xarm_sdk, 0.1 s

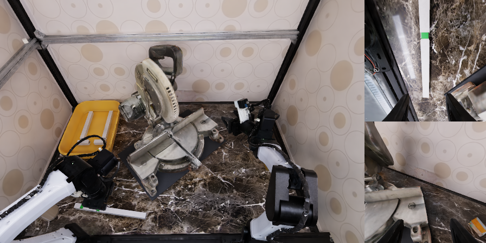R 455 -273 218, 83 49 -27, 50 -86 -1, 61. L 131 216 134, 0 -1 -100, 99 -16 0, 51. Camera -129 -65 882, 64 0 -77, -1 -100 -1
right.set_servo_cartesian([454.7, -273.0, 218.3, -177.5, -74.6, 27.8])
right.set_gripper_position(540)
left.set_servo_cartesian([130.7, 216.3, 134.1, -180.0, 0.5, 80.8])
left.set_gripper_position(448)

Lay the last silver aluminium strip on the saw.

right.set_servo_cartesian([454.5, -272.7, 218.2, -177.5, -74.6, 27.7])
right.set_gripper_position(546)
left.set_servo_cartesian([132.6, 216.0, 121.6, -180.7, 0.5, 80.7])
left.set_gripper_position(442)
